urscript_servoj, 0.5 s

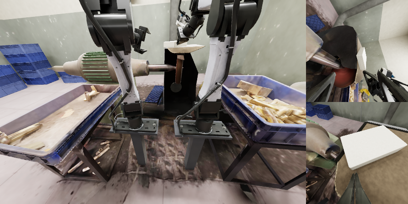R joints 2 91 97 -46 -22 -16, 434 -65 674, 69 42 -59, 50 -86 -2, 0. L joints 15 75 65 -6 45 -64, 408 135 690, 84 -50 -19, 2 -32 95, 92. Camera -321 11 703, 83 13 -54, 11 -99 -6
servoj([0.0376, 1.5898, 1.6910, -0.8005, -0.3910, -0.2802]) # right
rq_move(255) # right
servoj([0.2554, 1.3157, 1.1367, -0.0982, 0.7909, -1.1087]) # left
rq_move(0) # left

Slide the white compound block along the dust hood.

servoj([0.0490, 1.6836, 1.7978, -0.8180, -0.3875, -0.2961]) # right
servoj([0.1820, 1.4665, 1.0674, 0.3123, 0.6706, -1.4791]) # left
